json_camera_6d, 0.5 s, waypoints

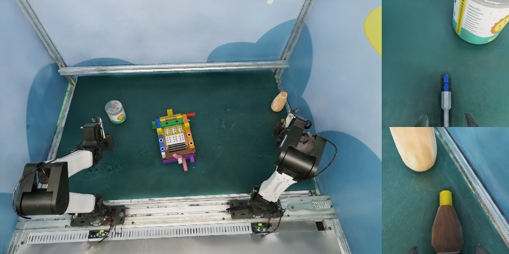R 433 6 1056, 26 -26 93, 94 29 -18, 51. L -386 52 1023, -15 -21 97, 98 -18 11, 31. Camera 946, 0 -54 -84
{"right": {"position": [0.433, 0.006, 1.056], "rotation": [0.227, -0.919, -0.322, 0.939, 0.294, -0.177], "gripper": 0.051}, "left": {"position": [-0.386, 0.052, 1.023], "rotation": [-0.149, -0.962, -0.228, 0.977, -0.179, 0.114], "gripper": 0.031}}

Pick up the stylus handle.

{"right": {"position": [0.437, 0.006, 1.084], "rotation": [0.192, -0.925, -0.327, 0.955, 0.253, -0.156], "gripper": 0.052}, "left": {"position": [-0.385, 0.052, 1.023], "rotation": [-0.149, -0.962, -0.230, 0.977, -0.179, 0.114], "gripper": 0.030}}
